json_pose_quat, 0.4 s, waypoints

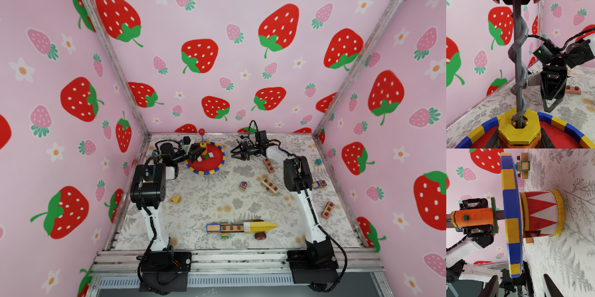R 506 9 96, -12 98 -15, 1 -15 -99, 38. L 484 173 182, 50 -87 0, -87 -50 -3, 31. Camera -114 86 904, 63 -2 -78, -2 -100 2
{"right": {"position": [0.506, 0.009, 0.096], "rotation": [0.651, -0.756, -0.044, 0.043], "gripper": 0.038}, "left": {"position": [0.484, 0.173, 0.182], "rotation": [0.344, 0.606, -0.364, 0.617], "gripper": 0.031}}

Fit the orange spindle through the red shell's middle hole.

{"right": {"position": [0.507, 0.010, 0.096], "rotation": [0.652, -0.756, -0.045, 0.047]}, "left": {"position": [0.480, 0.174, 0.150], "rotation": [0.348, 0.614, -0.361, 0.609], "gripper": 0.000}}
